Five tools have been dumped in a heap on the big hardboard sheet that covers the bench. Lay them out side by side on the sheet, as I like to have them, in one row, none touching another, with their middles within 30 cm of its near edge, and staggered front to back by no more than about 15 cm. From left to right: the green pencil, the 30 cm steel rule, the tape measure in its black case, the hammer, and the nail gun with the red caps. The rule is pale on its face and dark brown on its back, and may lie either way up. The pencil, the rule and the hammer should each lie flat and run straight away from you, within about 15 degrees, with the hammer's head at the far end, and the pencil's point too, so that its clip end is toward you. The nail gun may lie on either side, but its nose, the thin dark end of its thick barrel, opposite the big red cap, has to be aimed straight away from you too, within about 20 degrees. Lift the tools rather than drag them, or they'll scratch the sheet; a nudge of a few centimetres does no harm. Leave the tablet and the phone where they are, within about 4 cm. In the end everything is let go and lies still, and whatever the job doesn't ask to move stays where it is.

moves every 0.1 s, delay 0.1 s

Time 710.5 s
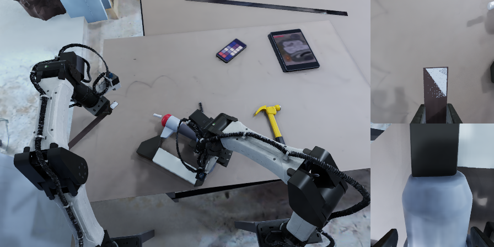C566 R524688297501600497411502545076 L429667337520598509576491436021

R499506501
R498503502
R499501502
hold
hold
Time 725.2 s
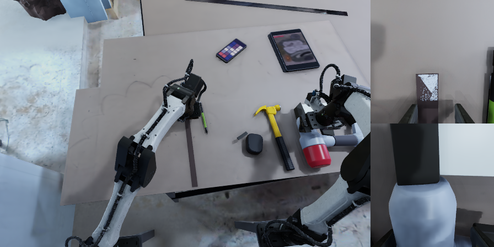C566 R619688326503600503600497509076 L501698347507597522599490508039

R493501493496500504500 L498492498
R495493493496500503500 L497485498500500500500
R493472494497500503500 L493466496501500499500
R490454495497499502500 L490448495503500499500
R480450498497499502479 L481441489503500499523
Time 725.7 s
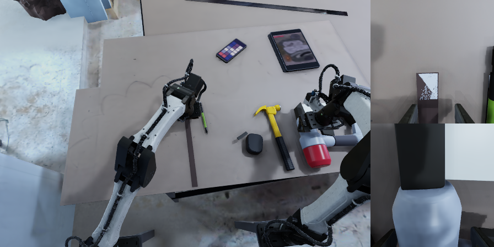C566 R619684327501600503600498509072 L501692346508597523599490508044

R468455496497500501479 L473442485502501500523
R459463492496499502489 L466454482500501501512
R454468493496499501486 L461469481498501502519
R456468496499501501486 L459482478496502503519
R457470498500502500492 L460485477495502504510
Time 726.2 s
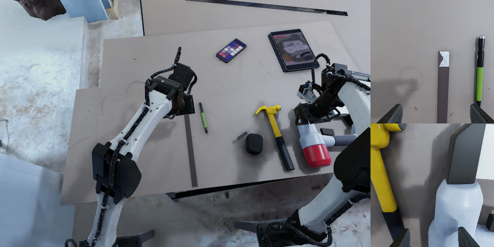C566 R606678329500600499599500512043 L490677340507597524599490510079

R456472498501502500494 L461482478497503503509
R456474499501502500494 L461479478499503502509
R458475499 L462480477499503502505
R458475500 L463479480500503501505
R458477500 L463481482500503501505
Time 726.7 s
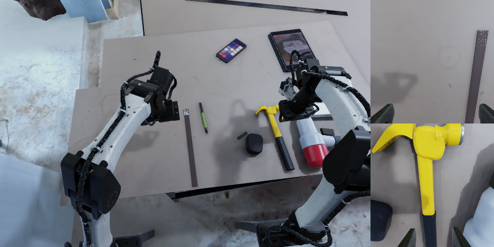C566 R589676331500600500599500513038 L474672331503598520599494511090

R458479500500502500500 L464484481500504501500
R458483499 L463485480500504501500
R458487499 L463485479500504500500
R460493498497502500500 L465485481500504500500
R459496498496502499500 L465485481501504500500
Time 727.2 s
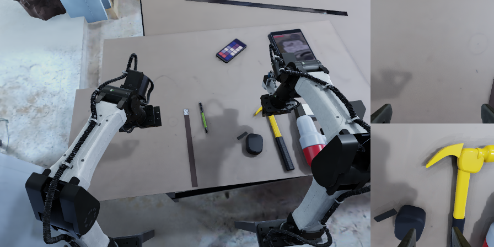C566 R570673335500600504599500514038 L457666323502598520599496512092

R459496498496501499500 L465487479500504500500
R460495498496501499500 L465488477499505500500
R461495498497502499500 L464487478499505500500
R461496497497502499500 L464488476499505501500
R462496497497502499500 L466489474498505501500
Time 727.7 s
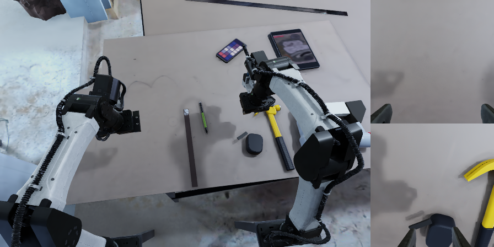C566 R554673338499600504599500515038 L443661317501598522599496512092

R461497497497501499500 L466490472497505501500
R461497497497501499500 L465490472497505500500
R463498496497502499500 L466492471496505500500
R462499496498502500500 L466493470496505500500
R462500496499501500500 L467493469496506500500
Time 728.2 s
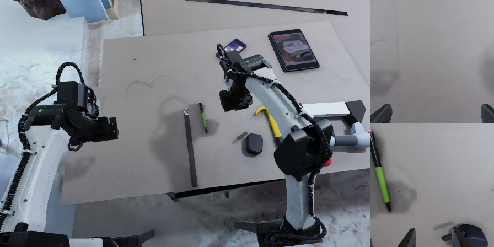C566 R536675341497600506599502515038 L426657308498597523599499513092

R463501496 L468494470496506500500
R464502497500501500500 L468494470496506500500
R465503496500501501500 L468495470496506499500
R469504495500501500500 L470496470496506499500
R476501497501501500500 L474497472496506499500
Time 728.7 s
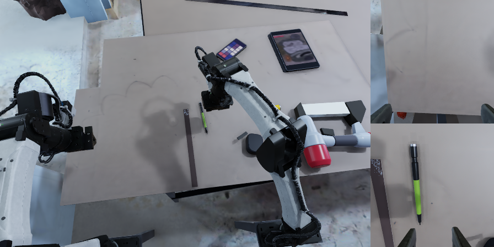C566 R522677343494599510599504516038 L411654300496597522599501514092

R485500496 L480498475496507498500
R492498495 L485499479497507498500
R495497497500501499500 L489500482497506497500
R497497495 L493499485498506497500
R497498493 L496499486498505497500
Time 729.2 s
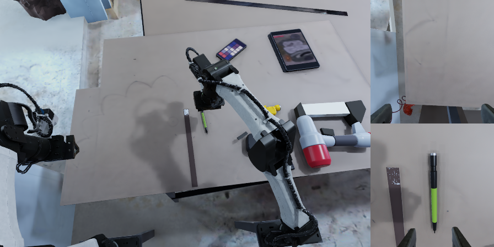C566 R517678344493599512599505515038 L401654294495598521599502512092

R497498493 L498499488498505497500
R498498494 L499499488498504497500
R499498494 L499499489498504497500
R500497494 L498499489498504497500
R500496494 L499499489498503497500
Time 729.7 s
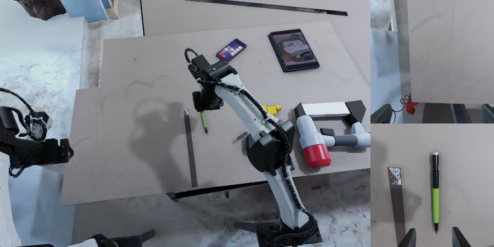C566 R516679344493599511599505515038 L398654292495598520599503511092

R500497494 L501499491499503497500
R501497494 L504499493499503497500
R501499495 L505499494499503497500
R502500497 L506499494499503497500
R502499499 L506499494499503497500
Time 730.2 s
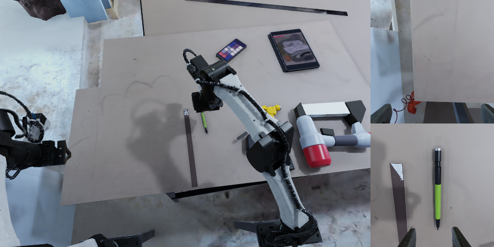C566 R515678342494599510599505516038 L397654291495598520599503510092

L506499494499502497500
L505499494498502497500
L504500496498501498500
L502500497
hold
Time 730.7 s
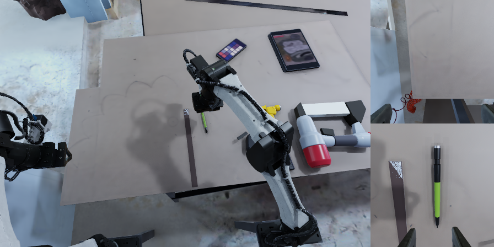C566 R516678342494599510599504516038 L399654289498598519600500508092

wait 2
L499499502
L499499502
L499499502
L499499502
L499499502
L499499502
R501506501 L499499502
R501511501499500499500 L499499502
R501525500496500498500
R500532501495500497500
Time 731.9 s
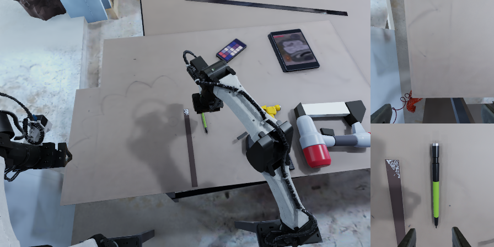C566 R516680341495600508599503515038 L399653289498598519600500508092

R500530501495500497500
R499528502497500498500
R499519503498500499500
R499515504
R499515503
